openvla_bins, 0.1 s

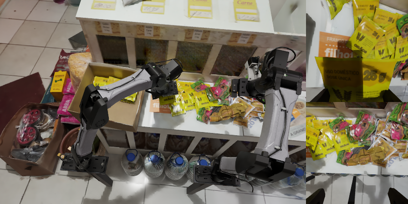R 360 -44 749, 1 7 100, 100 7 -1, 91. L 63 -43 908, 22 22 95, 96 -20 -17, 74. Camera 919, 2 -52 -85

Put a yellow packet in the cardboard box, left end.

128 128 128 128 128 128 255 109 127 122 128 124 136 191
